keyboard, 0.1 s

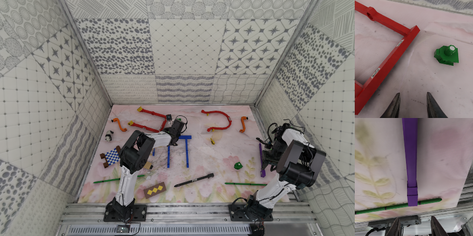R 496 811 316, -7 94 -33, 96 -2 -27, 41. L -42 840 592, -12 64 75, 98 -5 20, 36. Camera 881, 0 77 64, 100 0 0

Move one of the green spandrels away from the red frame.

L> d2 w3 i1 e1
